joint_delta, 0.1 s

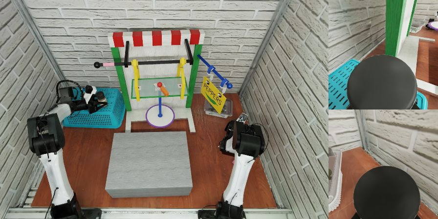R joints -15 132 51 66 21 6, 482 -499 33, 77 -58 -25, -60 -80 0, 42. L joints 14 133 98 -10 69 43, 553 280 138, 48 -84 -26, -87 -49 0, 42. Camera -115 -57 903, 62 0 -78, 0 -100 1

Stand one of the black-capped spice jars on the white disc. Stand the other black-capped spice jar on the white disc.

R500500500500500500458 L500500500500500500458
